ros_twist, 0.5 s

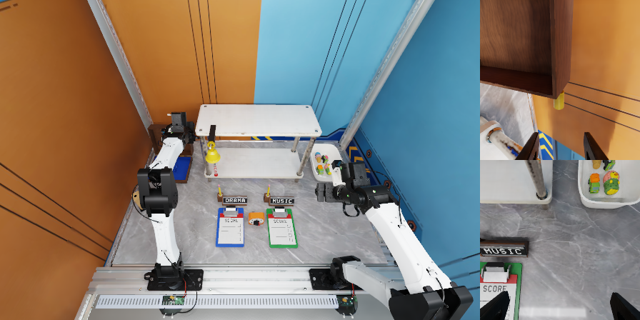R 264 -283 203, 57 -1 -82, 0 -100 1, 92. L 616 308 212, 85 -1 -53, 53 -2 85, 41. Camera -143 75 863, 65 -1 -76, -1 -100 1

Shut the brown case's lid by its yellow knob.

right_twist: {linear: {x: 0.000, y: 0.000, z: 0.000}, angular: {x: 0.00, y: 0.00, z: 0.00}}
right_gripper: {position: 0.093}
left_twist: {linear: {x: 0.024, y: -0.001, z: -0.012}, angular: {x: 0.00, y: -0.01, z: 0.00}}
left_gripper: {position: 0.042}
